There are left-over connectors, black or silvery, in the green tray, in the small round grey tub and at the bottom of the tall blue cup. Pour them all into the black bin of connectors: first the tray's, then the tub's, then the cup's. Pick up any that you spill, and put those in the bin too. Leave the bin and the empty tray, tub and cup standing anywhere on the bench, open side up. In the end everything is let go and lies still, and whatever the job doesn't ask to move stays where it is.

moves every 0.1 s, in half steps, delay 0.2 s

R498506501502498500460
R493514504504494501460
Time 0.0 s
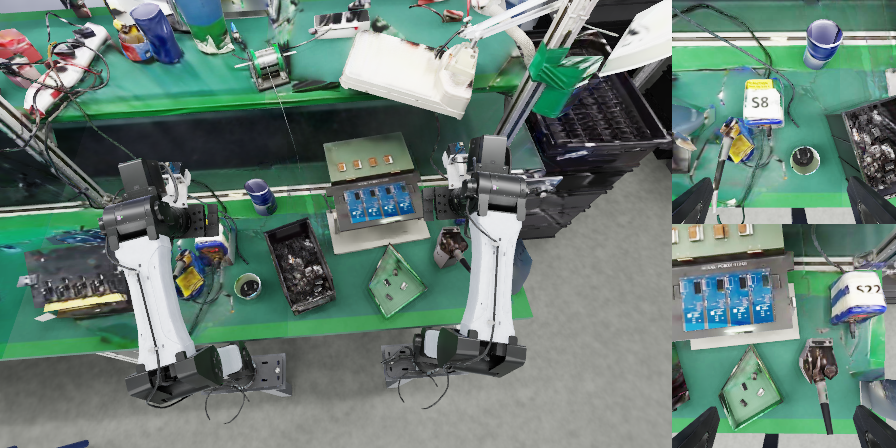C562 R558672353495590544599501510094 L420672343495589545600502507095

R485530509510486502460
R476538513517480504474
R464552520527468507484
R453558529537460507500
R446574536546452507500
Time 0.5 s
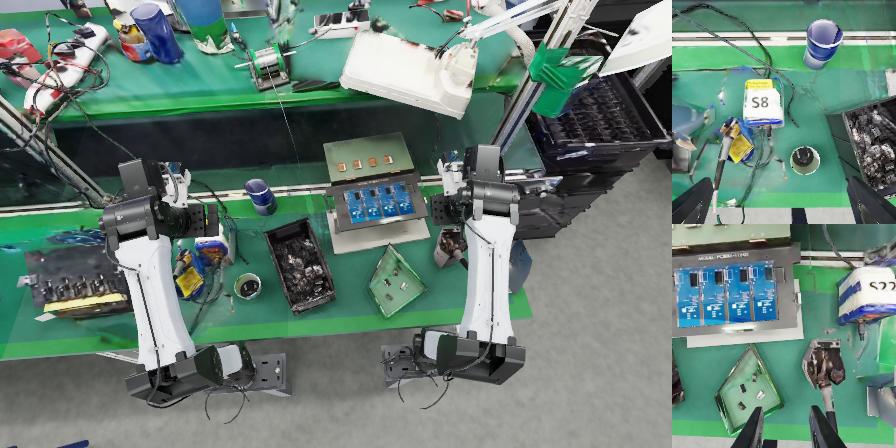C562 R556682354490589544599503516030 L420672343495589545600502507095

R440580541553448509500
R437582538558444508500
R437578538562444507500
R444584525556448506500
R453588513552452505500
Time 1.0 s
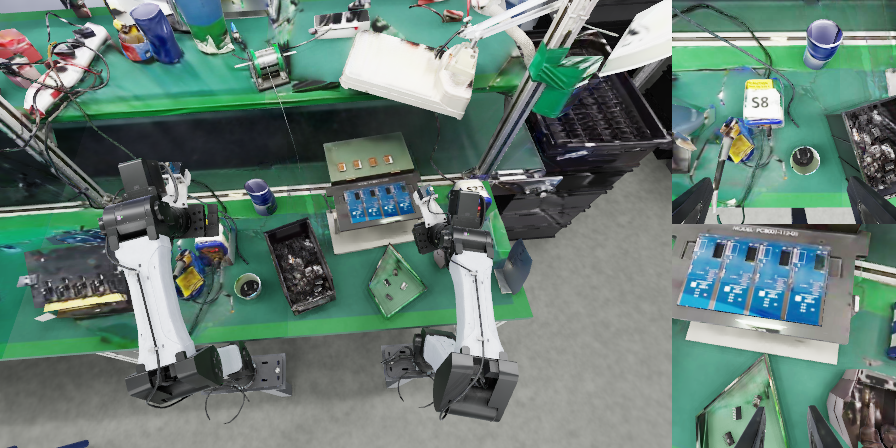C562 R547708354471579554591504542030 L420672343495589545600502507095

R473582499540464504500
R493574494531474502500
R502548499522484501500
R505536497512490503500
R500510502512492503500
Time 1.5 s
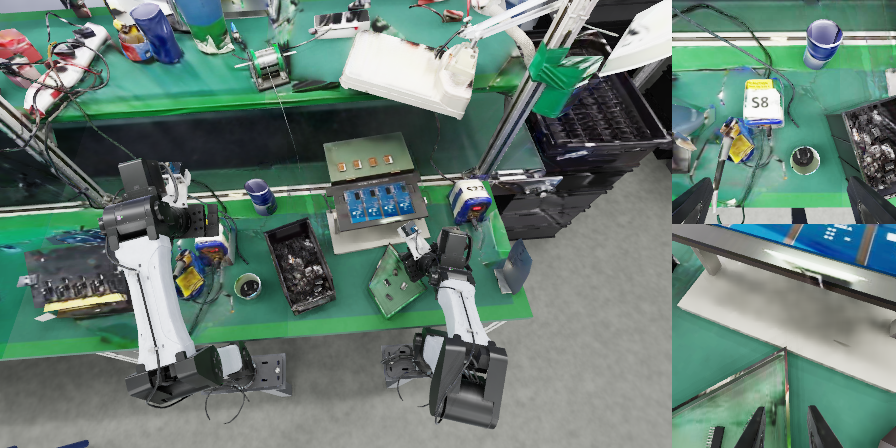C562 R543731349460571557582501557030 L420672343495589545600502507095

R497496505510492502500
R493492504508492502500
R491494502505494503500
R492496500503494503500
R492496498503494505500
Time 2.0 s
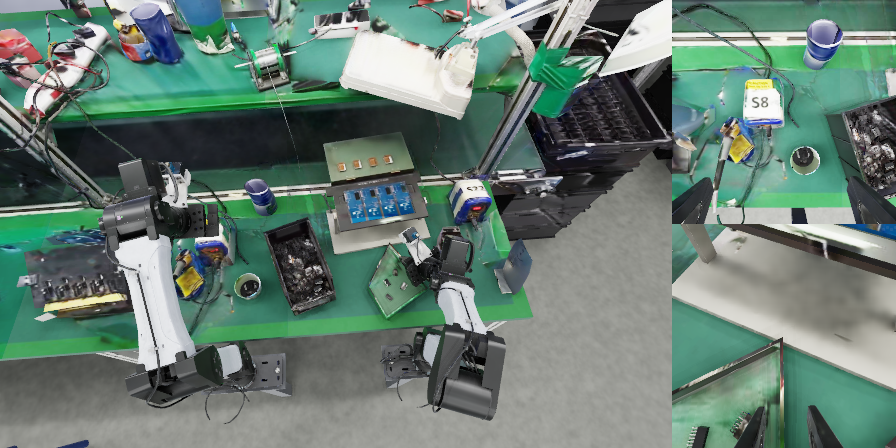C562 R544733350459569559581498558030 L420672343495589545600502507095

R493498496
R495500497
R497502497
hold
hold
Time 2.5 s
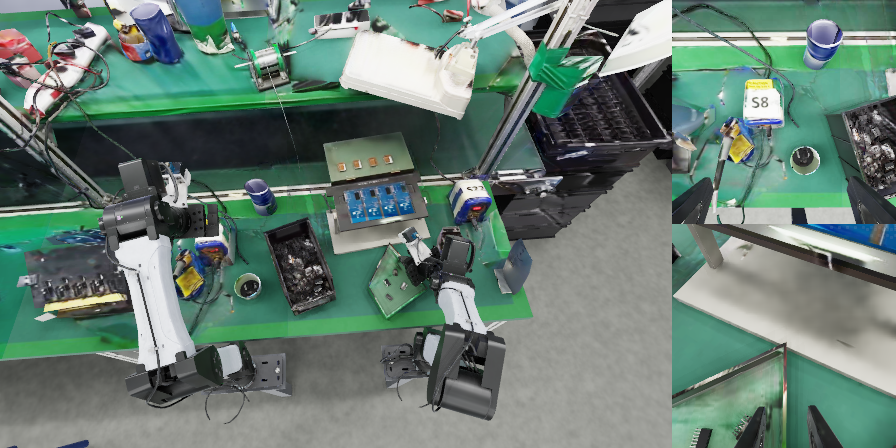C562 R543732350456567560580498560030 L420672343495589545600502507095

hold
hold
R501508502
R501514504500502498500
R501524511502504499500
R502530517507504498500
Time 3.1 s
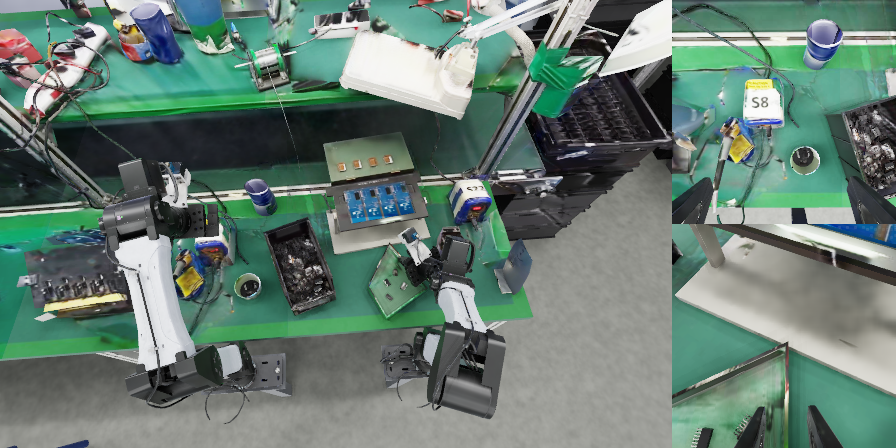C562 R543733350456568559580499561030 L420672343495589545600502507095

R503534519507504498500
R501534521507504496500
R499526518505502497500
R499522512503504497500
R503510513503504497500
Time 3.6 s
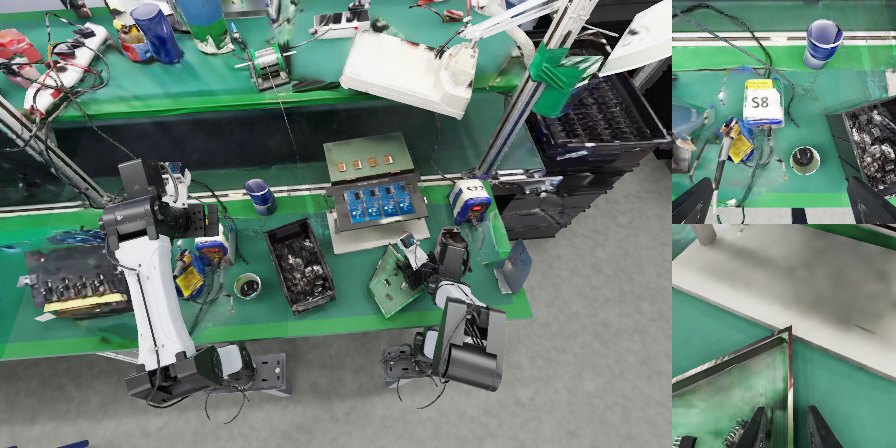C562 R542742349455568558579501561030 L420672343495589545600502507095

R502504509
R502502507
R503502505
R503504503
R503504503
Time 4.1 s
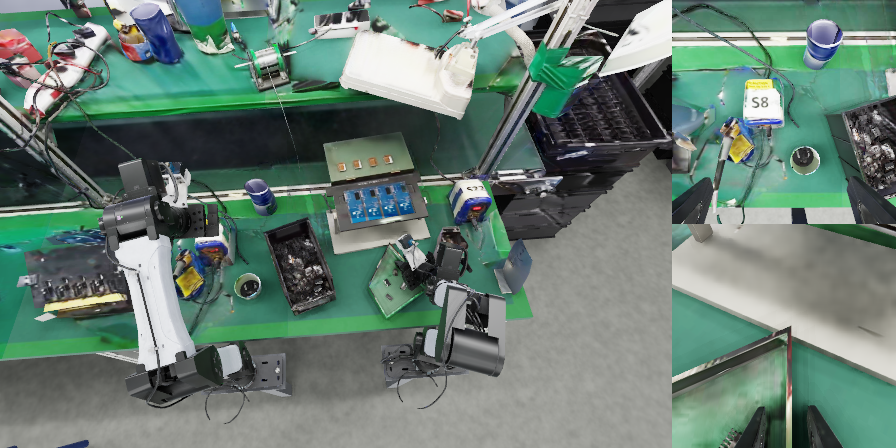C562 R542743351455567560580499561030 L420672343495589545600502507095

R503504503
hold
hold
hold
hold
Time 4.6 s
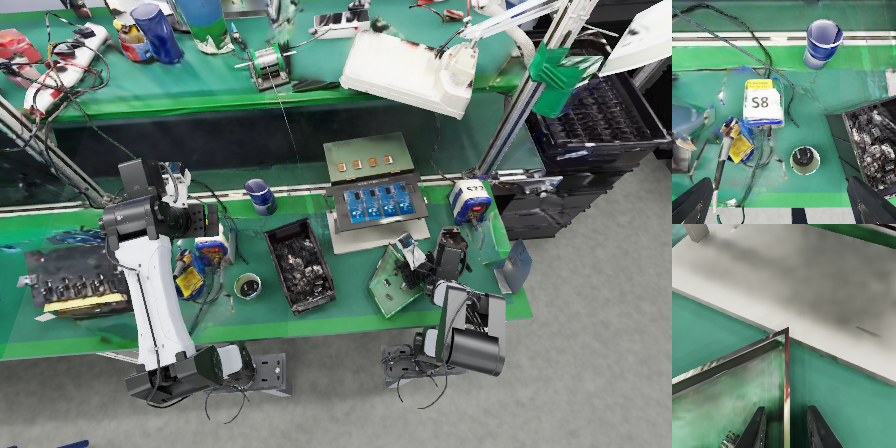C562 R542743351456567560580499560030 L420672343495589545600502507095

hold
R500502498499500498469
R500500498498500500469
R504500499499502498490
hold
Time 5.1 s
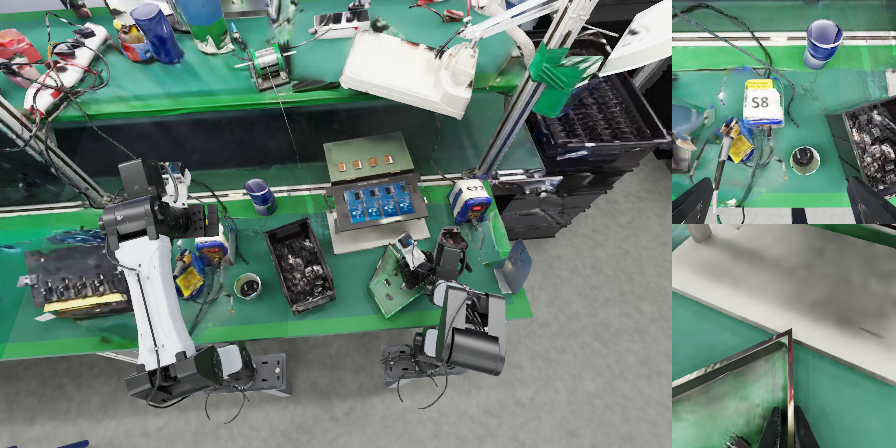C562 R542743351456567560580499560006 L420672343495589545600502507095

hold
hold
R503494497
R501490494496502499498
R499476487494500500498
R496462484491500502498
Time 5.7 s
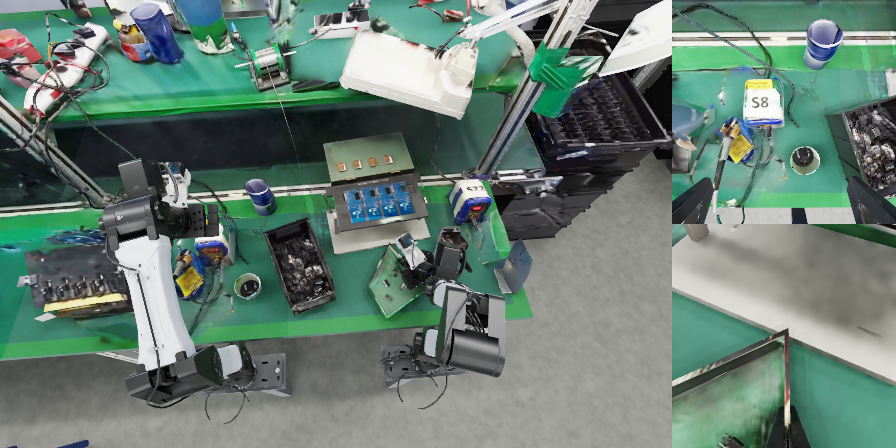C562 R542743351458568560581498559003 L420672343495589545600502507095

R484434483492492500498
R472410487495486497498
R452392492501474490498
R440388493502468484498
R431396497501464480498
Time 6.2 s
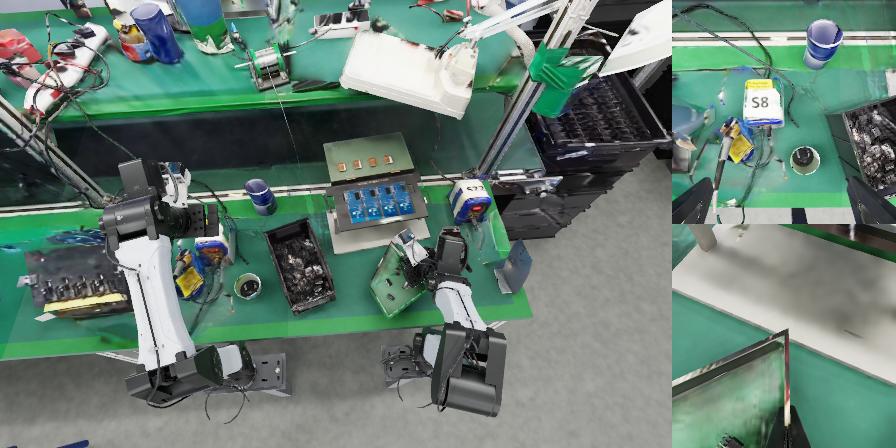C562 R542733349461572557580496560003 L420672343495589545600502507095

R431402505504464476498
R425406518507464471498
R423412528508464467498
R409414543514462462498
R400412551519460459498
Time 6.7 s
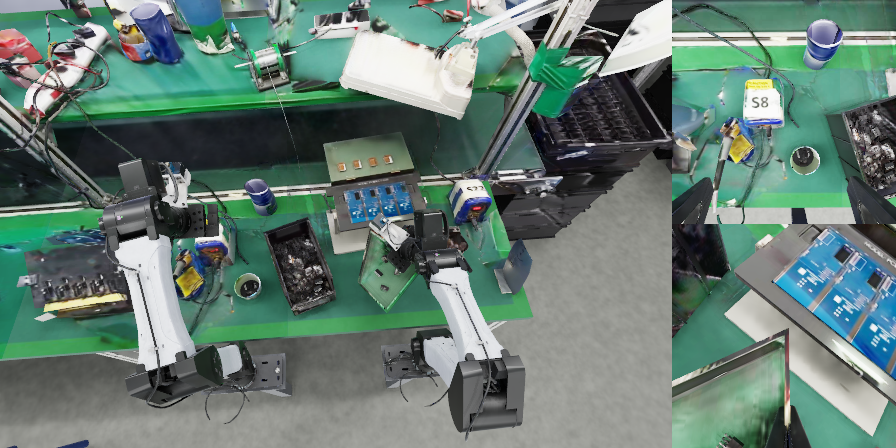C562 R525710352461578548558480579003 L420672343495589545600502507095

R391416557524462461498
R388418558530464462498
R399432549531470469498
R410442539529474474498
R433456527522480485498
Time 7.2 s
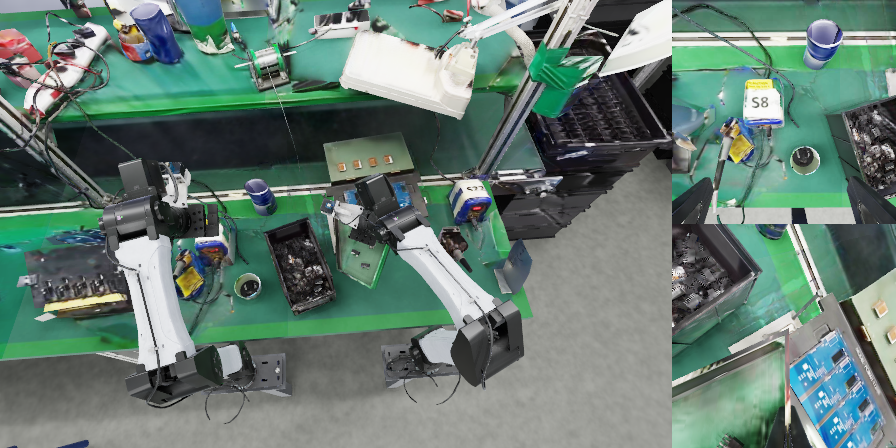C562 R502696361470582548526458587003 L420672343495589545600502507095

R448464520518486492498
R467472514513492499498
R476476513509494504498
R481478512506494508498
R479478511506494508498
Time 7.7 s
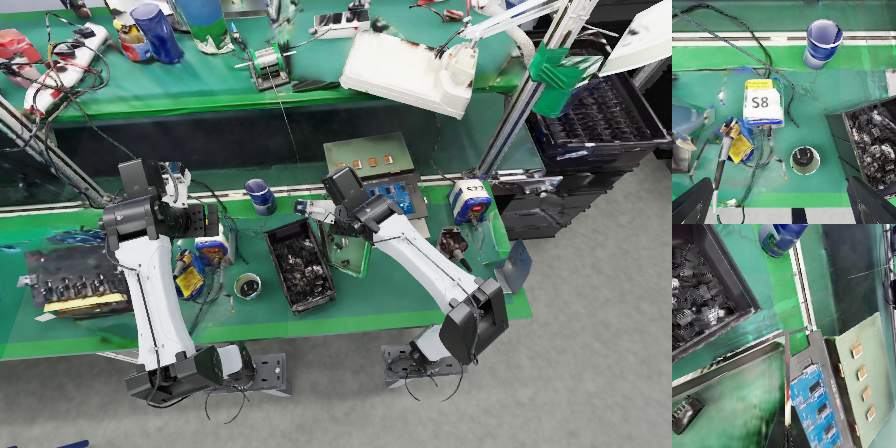C562 R495693363474581552514450585003 L420672343495589545600502507095

R479478511506496510498
R479476511508496510498
R479478509506496510498
R483484508506496508498
R486488507504496507498
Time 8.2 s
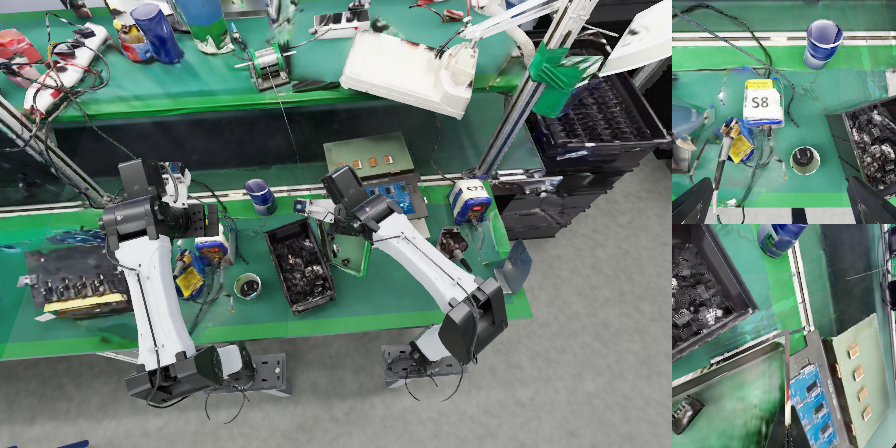C562 R494692364474581553514449585003 L420672343495589545600502507095

R489494503503498505498
R492498500
R496500499
R499502498
hold
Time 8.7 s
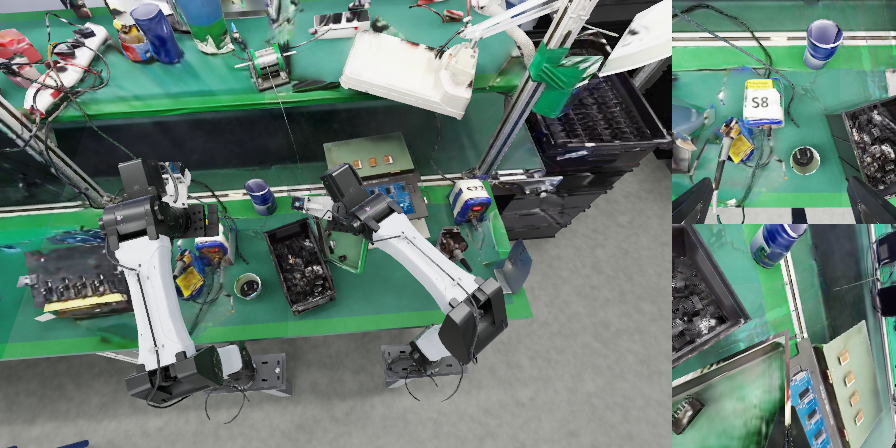C562 R493690365471578555514447584003 L420672343495589545600502507095

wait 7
R494500500501498496498
R487498503504496493498
R473488510515492481498
R463476517528488472498
R452464519543486461498
R450458518553484454498
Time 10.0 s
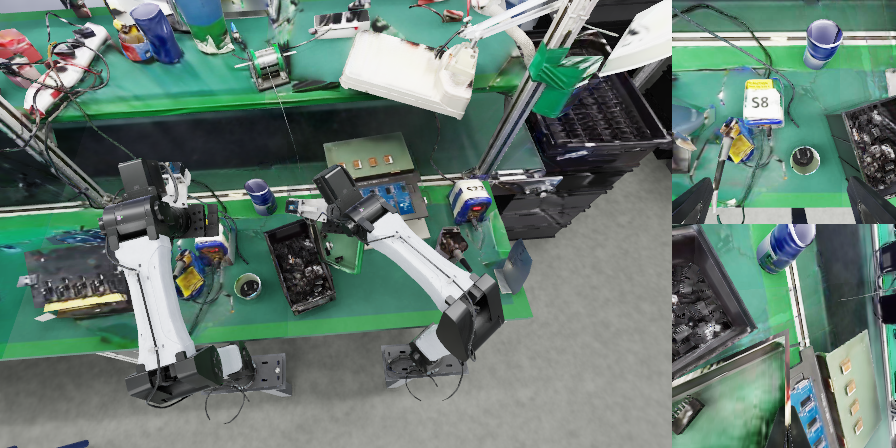C562 R487690364471578556506444582003 L420672343495589545600502507095

R449454516562484452498
R452452517566486453498
R455452513568490453498
R458458510567494455498
R461476500564498452498
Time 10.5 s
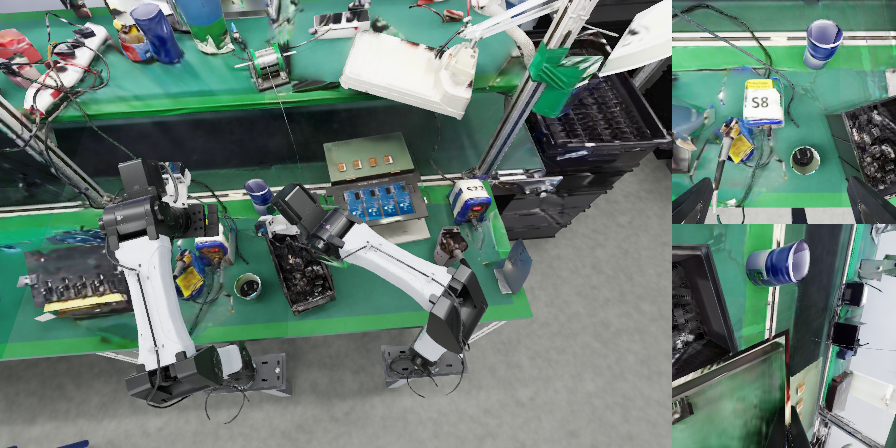C562 R472684362477563574477422559003 L420672343495589545600502507095

R467490494560500451498
R472500489556504450498
R476502488554508450498
R485506488550512449498
R491508487548516448498
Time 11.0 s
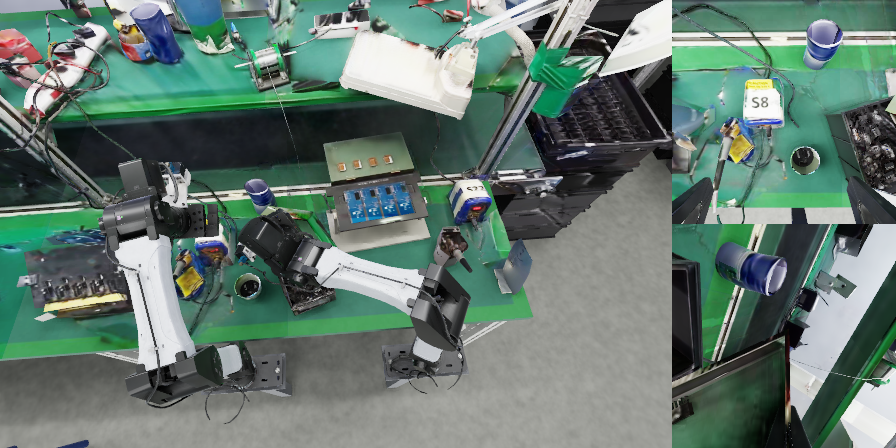C562 R460684356483541590451418528003 L420672343495589545600502507095

R501518486543520445498
R506524485537522441498
R510530486533526436498
R513534489529528433498
R514530493526530430498
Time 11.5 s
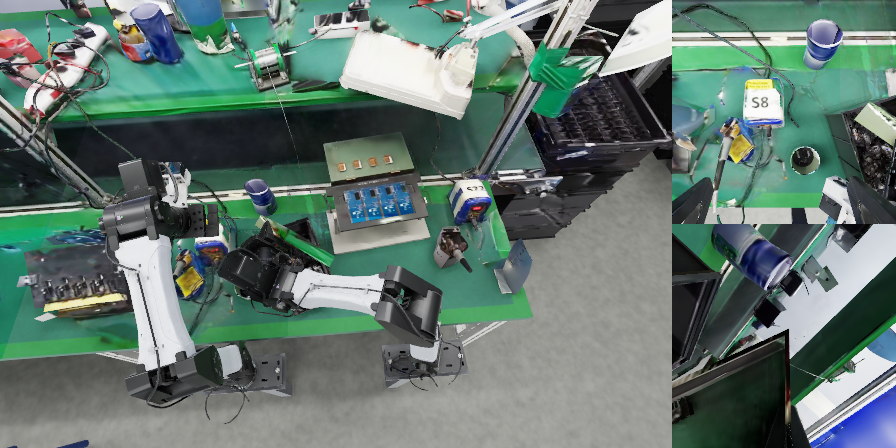C562 R453690352493524597430430513003 L420672343495589545600502507095

R511516497524530430498
R504496499522528437498
R504488501519526441498
R506484501516522452498
R508486502514518462498
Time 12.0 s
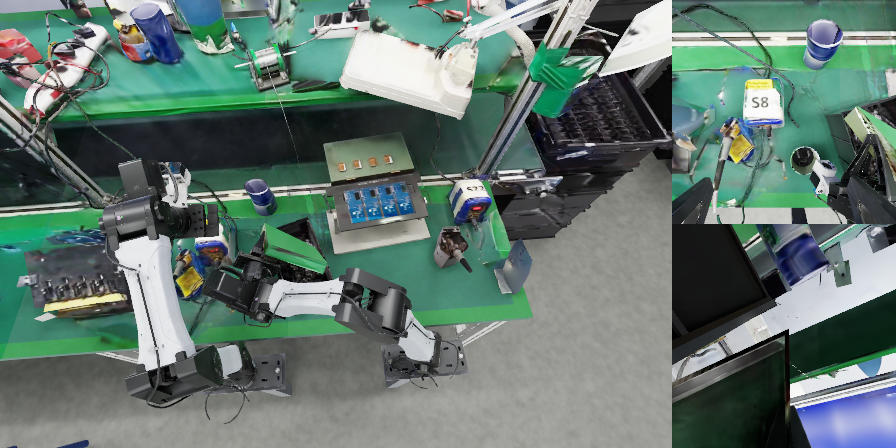C562 R449698350510512599410459514003 L420672343495589545600502507095

R515488500511514472498
R517490498510512478498
R517490498508510484498
R517492498508510485498
R515494500508510485498
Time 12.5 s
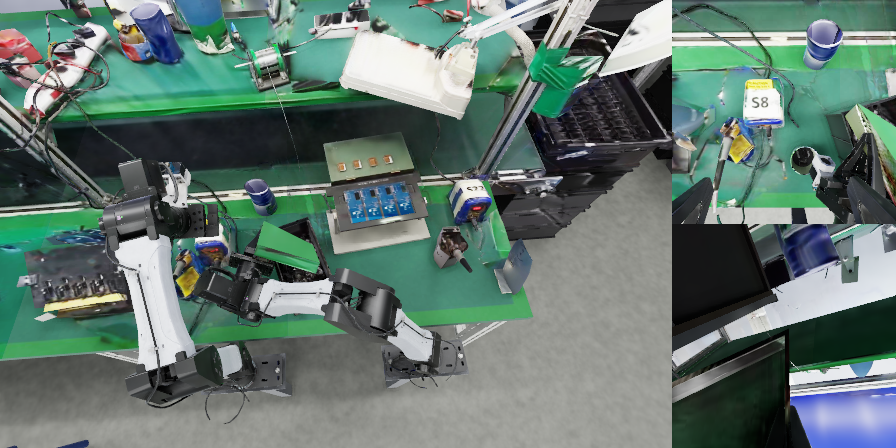C562 R448697351515507599407468516003 L420672343495589545600502507095

R517494498508510485498
R513496499505508487498
R511498499502506490498
R506498500502504492498
hold
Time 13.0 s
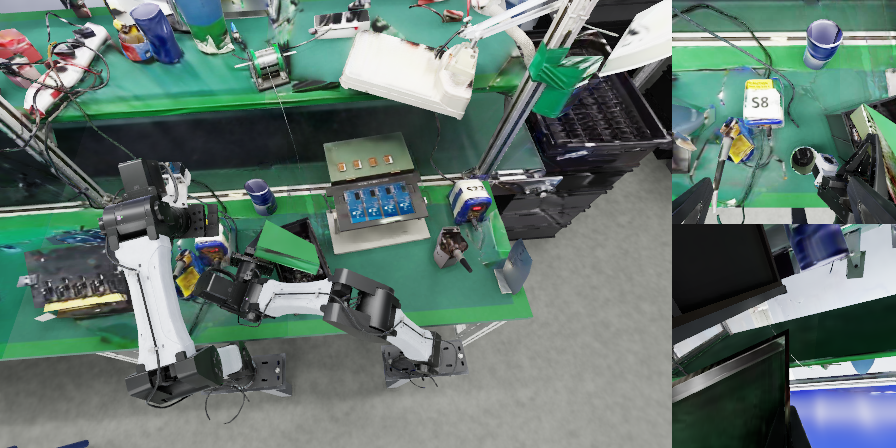C562 R450696350518504598406471518003 L420672343495589545600502507095

hold
hold
hold
hold
R503496495498496510498
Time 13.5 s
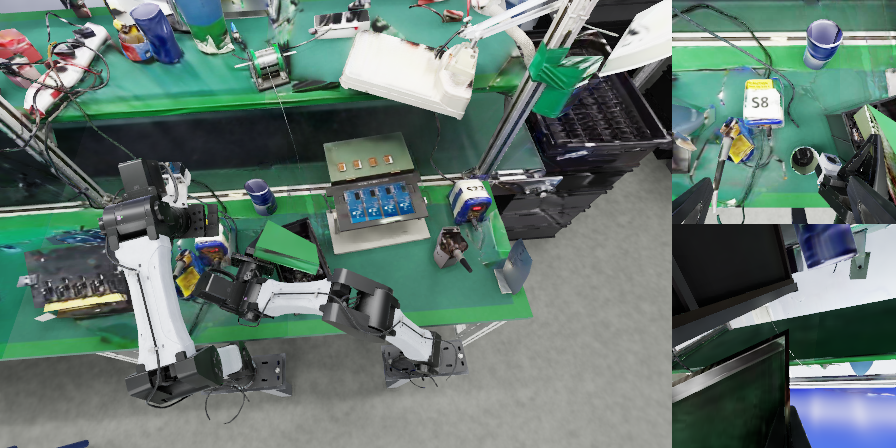C562 R450696350519503598405475519003 L420672343495589545600502507095

R509494490496494517498
R525484482485486535498
R539474475475480551498
R565458481458482570498
R579450491446486583498
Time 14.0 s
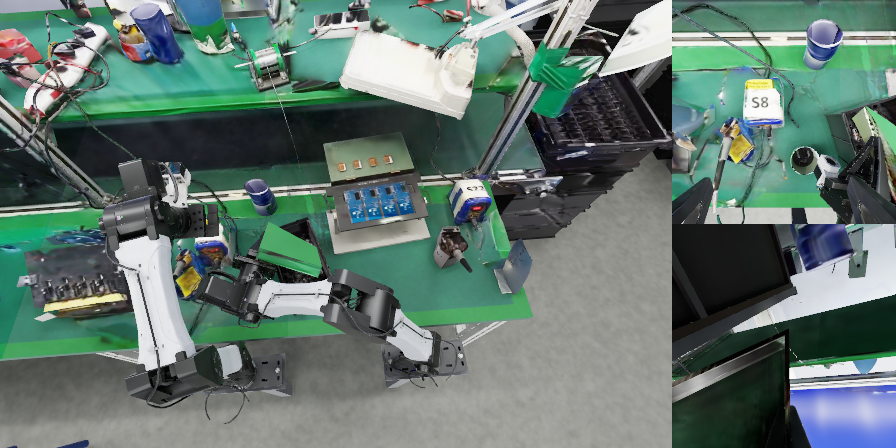C562 R453696349516508598408466518003 L420672343495589545600502507095

R586466501436494589498
R595494507429502587498
R591518506424508582498
R585532499422510581498
R581536489424514582498
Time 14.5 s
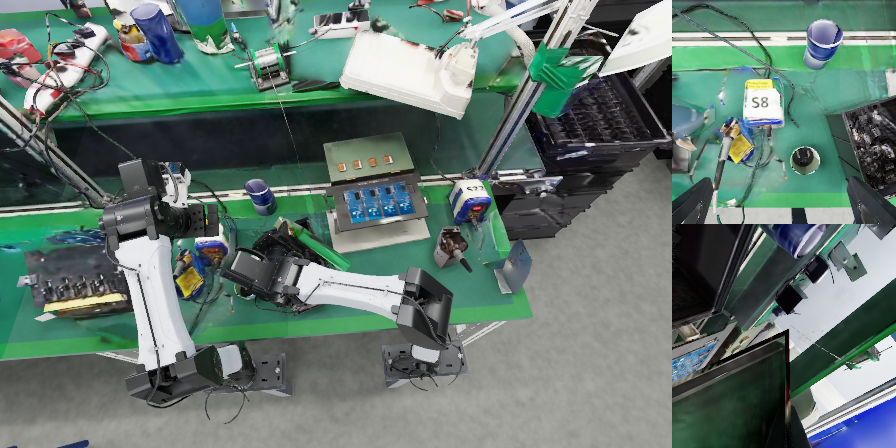C562 R468683350503537593433432529003 L420672343495589545600502507095

R578536485427516585498
R577540480431520586498
R576544476435522587498
R575550472439524586498
R571552471443524587498
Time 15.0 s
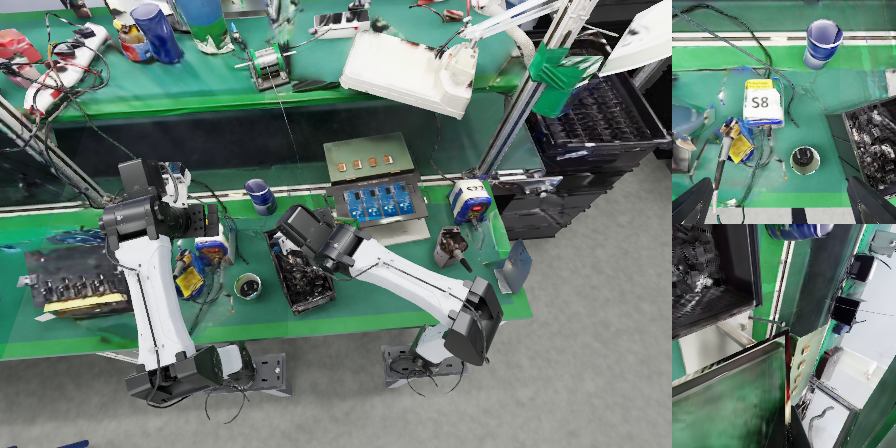C562 R489687354493568573476428565003 L420672343495589545600502507095

R566554469451526589498
R561552470459528591498
R554550472471532592498
R550546480479534592498
R545544493494536591498
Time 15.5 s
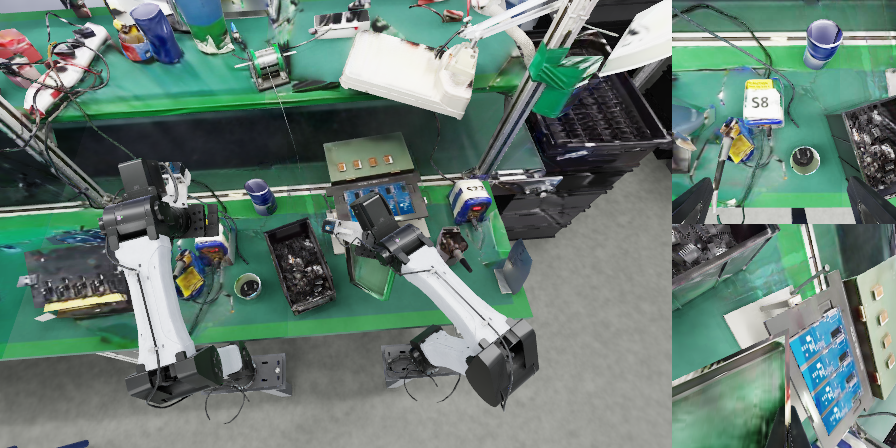C562 R517702352479582553532454583003 L420672343495589545600502507095

R544540505504538590498
R546550516514538582498
R549554527523536574498
R528568521520524559498
R509574513517514546498
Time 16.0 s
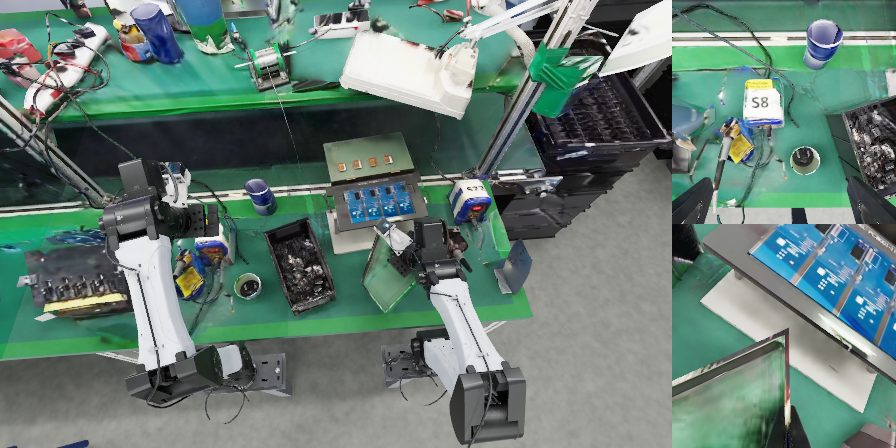C562 R538722350470575559576482562003 L420672343495589545600502507095

R483558508514500533498
R476542506514494526498
R474514512517492521498
R474504512518490519498
R475498508516490517498
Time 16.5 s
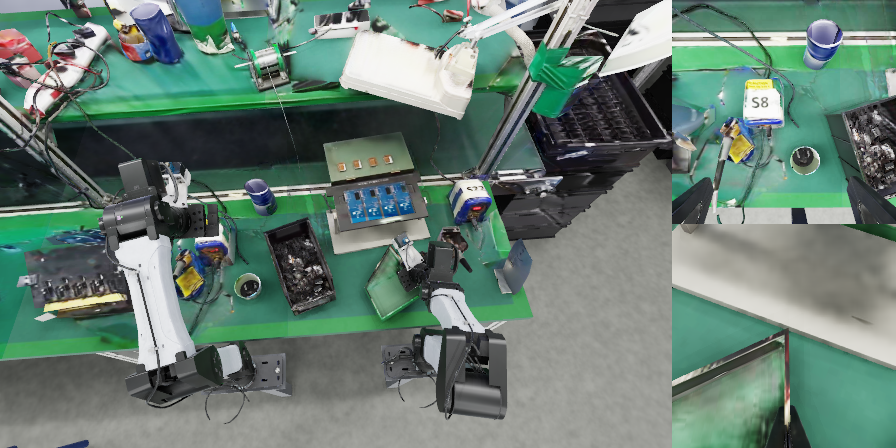C562 R542740348467574559584495554003 L420672343495589545600502507095

R476498504515490516498
R477502494509492515498
R478506488505492514498
R481504487503492511498
R483504485503492511498
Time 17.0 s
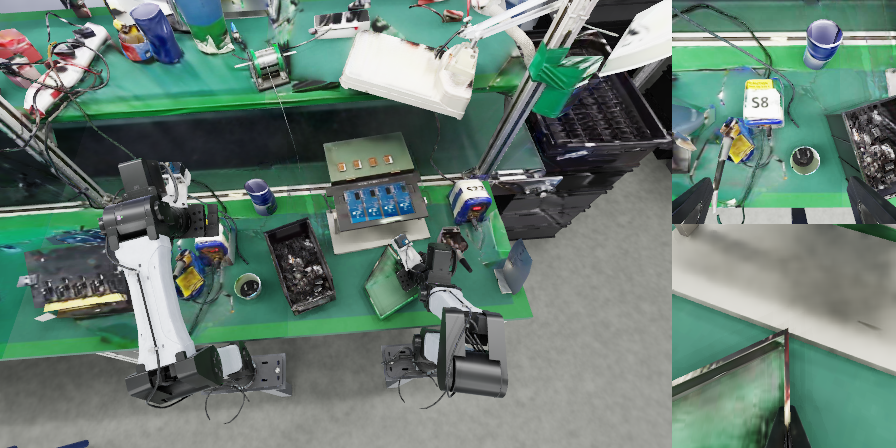C562 R541743350464571561584496554003 L420672343495589545600502507095

R483504485504492509498
R483504485504492509498
R484502483502492509498
R484502483502492509498
R484502483502492509498
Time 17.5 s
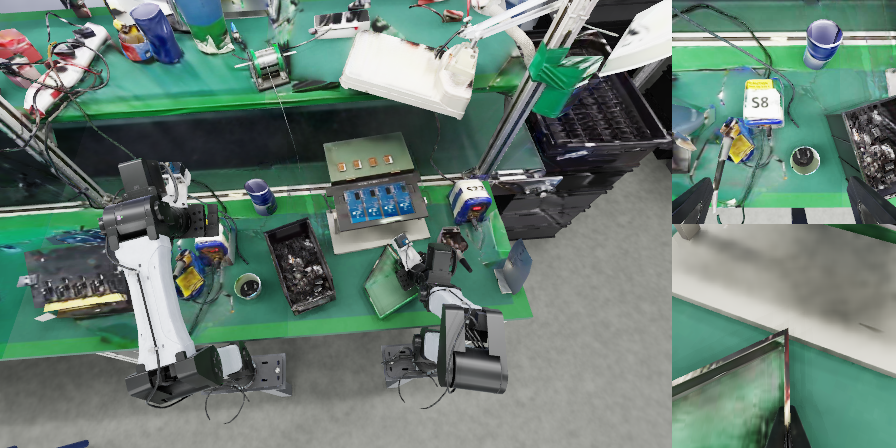C562 R540743350464570562584496554003 L420672343495589545600502507095

R484504483500492506498
R487502486499494504498
R490500491500494502498
R491500494
R493500494
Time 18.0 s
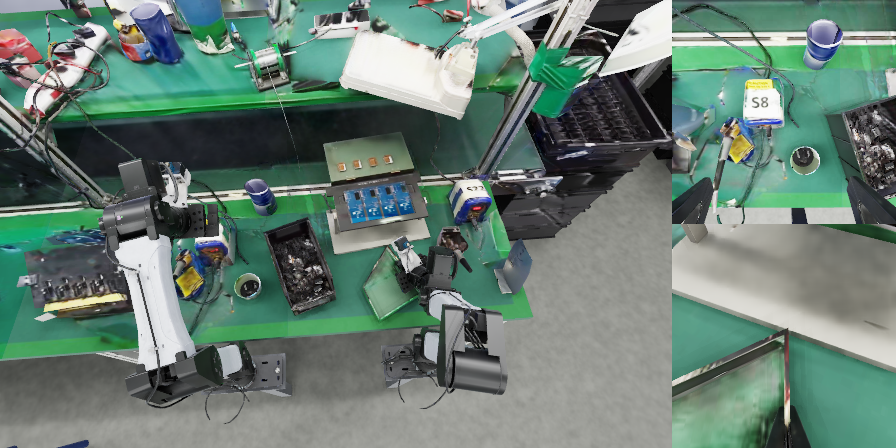C562 R540743349461568563584498554003 L420672343495589545600502507095

R495500497
hold
hold
hold
R498500500500500502528
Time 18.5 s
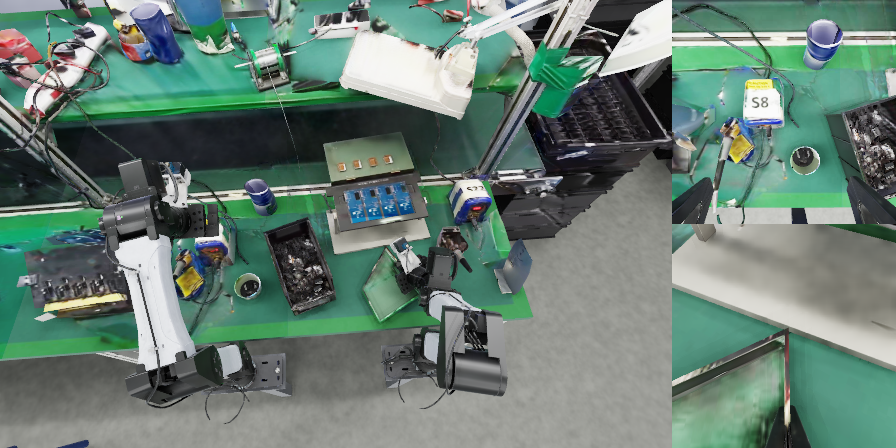C562 R539743348460568562583498556003 L420672343495589545600502507095

R500500500500500502528
R500498502500502500518
R501498504
R501494502 L502506500502502499500
R506488501498502500500 L502512500504506499500
R505476495496502501500 L508530500509516496500
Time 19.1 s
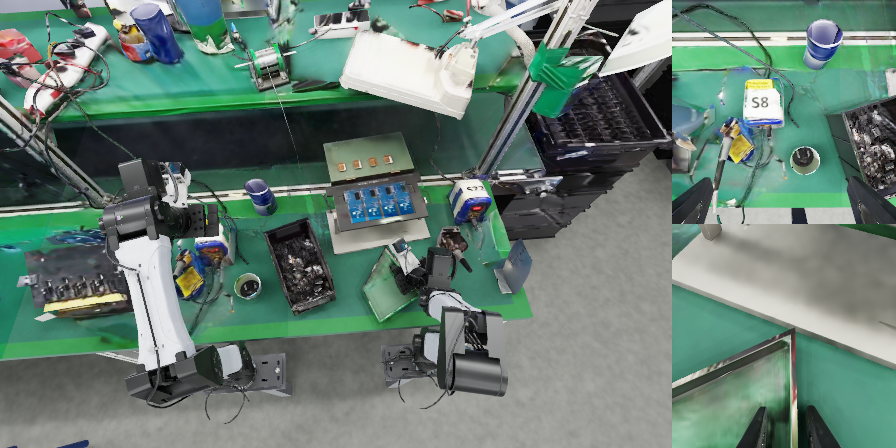C562 R538743347459568560582499557029 L420672343495589545600502507095

R505464495494502500500 L512538501516524496500
R505448495494504500500 L518554502526534496500
R506442493492504500500 L523562508536542497500
R508430485482508499500 L527578507544550497500
R512420478474514498500 L529586507552556499500
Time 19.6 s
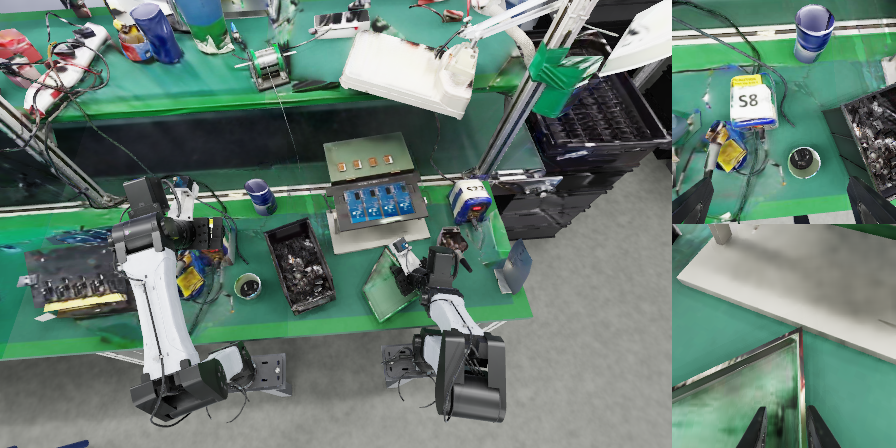C562 R538737345458570558582501558029 L422684340504587549600497496095

R526394488468524494500 L533592506555560502500
R539380491466532489500 L534592504559560504500
R554374497460540486500 L536596497557554504500
R563376497458544485500 L536598486553548503500
R567384494458546485500 L538588481543540501500
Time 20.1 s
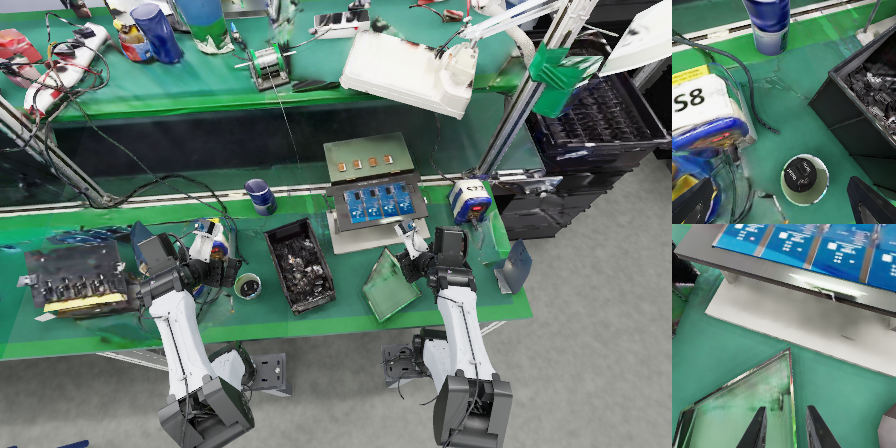C562 R541713346465577554587505549029 L427711334524574563595496468095

R570386491458548485500 L534574480537532501500
R569384495465548485500 L528546486527522499500
R570382501471546484500 L523530489519516499500
R563400505481540487500 L515508498515512498500
R558414508487536486500 L510498501511508497500
